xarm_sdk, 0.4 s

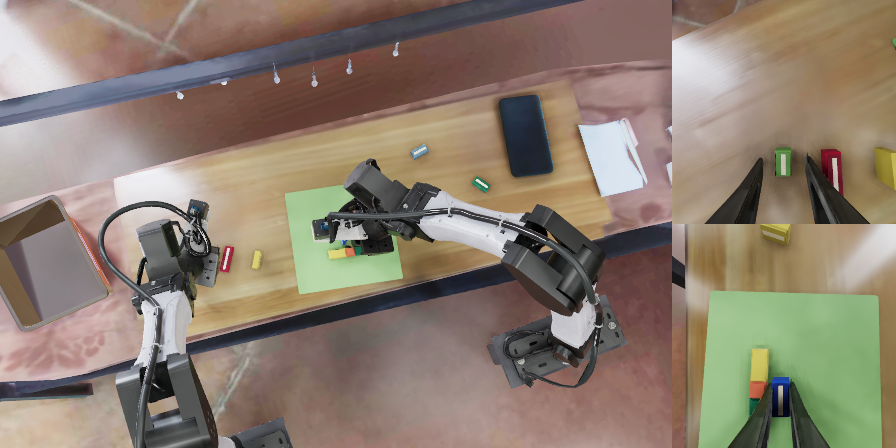R 311 -16 22, 8 49 -87, 99 -17 0, 15. L 387 244 14, 41 -27 -87, -54 -84 1, 41. Camera 79 91 1304, 20 -7 -98, -35 -94 0
right.set_servo_cartesian([310.8, -16.2, 21.5, -179.9, -29.5, 80.1])
right.set_gripper_position(138)
left.set_servo_cartesian([386.6, 243.8, 14.4, 179.6, -29.5, -32.7])
left.set_gripper_position(379)

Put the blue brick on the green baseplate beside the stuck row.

right.set_servo_cartesian([302.5, -25.4, 2.6, -178.1, -26.9, 78.9])
right.set_gripper_position(92)
left.set_servo_cartesian([380.8, 246.9, 7.5, 179.2, -27.9, -32.0])
left.set_gripper_position(340)
